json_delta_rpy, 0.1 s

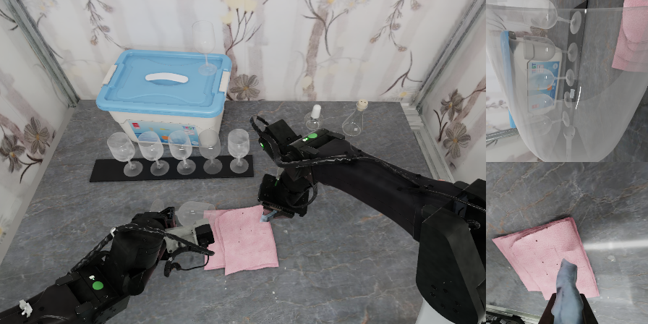R 299 -57 88, -1 26 -97, -22 -94 -25, 21. L 279 167 119, 87 -12 -47, -48 -10 -87, 7. Camera -6 -2 712, 58 2 -81, 2 -100 -1

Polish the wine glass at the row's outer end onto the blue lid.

{"right": {"position": {"x": -10.9, "y": -3.8, "z": 13.5}, "rotation": {"roll": 3.1, "pitch": -3.5, "yaw": 0.0}, "grip": 0.00}, "left": {"position": {"x": 5.8, "y": 12.1, "z": 8.5}, "rotation": {"roll": -3.5, "pitch": 0.7, "yaw": 0.7}, "grip": 0.00}}
